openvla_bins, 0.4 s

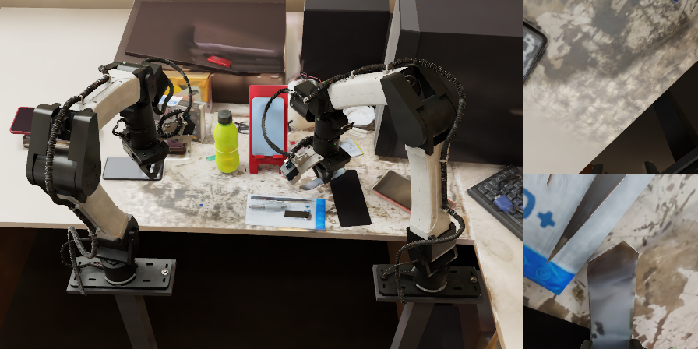R 142 4 1345, 1 69 73, -54 -61 58, 20. L -239 -9 1240, 0 69 73, 61 58 -55, 22. Camera 1019, 0 -69 -73

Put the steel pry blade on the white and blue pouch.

93 149 107 127 167 170 0 128 128 128 128 128 128 59
